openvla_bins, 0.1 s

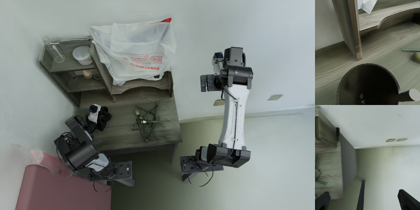R 243 -88 788, -1 0 100, 100 -5 1, 94. L -292 48 1003, 41 -57 72, 90 38 -22, 45. Camera 965, -2 -47 -88

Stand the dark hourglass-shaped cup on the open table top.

128 128 128 128 128 128 255 128 128 128 128 128 128 104
